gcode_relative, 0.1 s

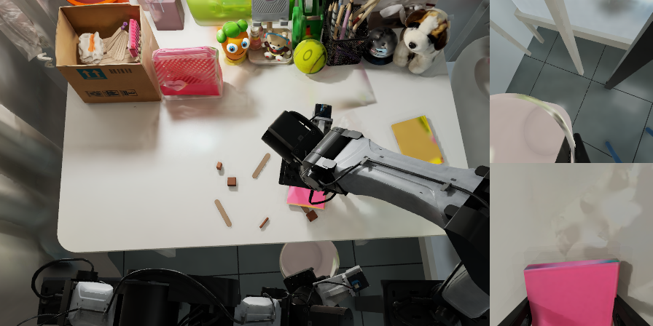R 238 -83 20, 24 0 -97, -15 -99 -4, 70. L 43 -117 -80, 42 -46 -78, -87 -46 -19, 4. Camera -2 -1 851, 30 5 -95, 1 -100 -5

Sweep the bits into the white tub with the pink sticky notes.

T1 G91 G1 X-7.7 Y1.4 Z-0.2 A-0.1 B-0.1 C1.1 S63.9
T2 G91 G1 X0.0 Y0.0 Z0.0 A0.0 B0.0 C0.0 S0.0
